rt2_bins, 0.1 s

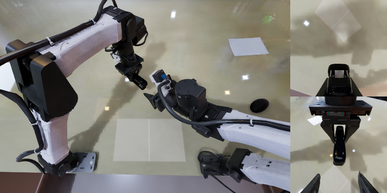R 275 -15 125, 61 66 -44, 73 -68 -1, 61. L 351 67 100, -11 -9 -99, 73 -68 -2, 29. Camera 54 3 555, 40 2 -91, 2 -100 -1

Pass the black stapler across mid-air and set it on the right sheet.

0 133 133 127 129 127 127 88 128 128 128 128 128 128 203
